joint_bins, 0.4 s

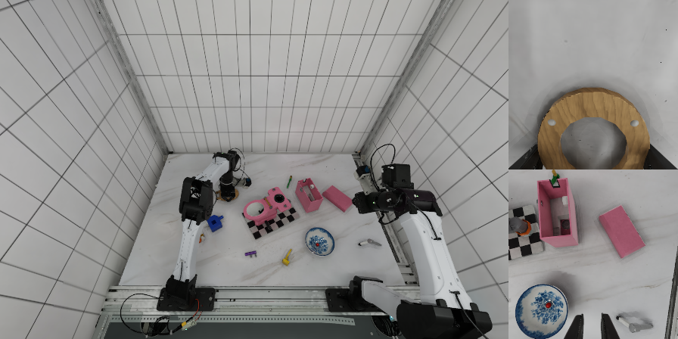R joints -6 65 74 -67 -10 -15, 268 -305 249, 52 11 -85, 20 -98 -1, 16. L joints -15 140 120 -71 -4 64, 455 196 15, -1 7 -100, -98 -18 0, 79. Camera -119 57 882, 64 1 -76, 0 -100 0

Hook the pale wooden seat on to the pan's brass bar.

130 129 129 128 127 131 44 128 127 129 127 128 128 103
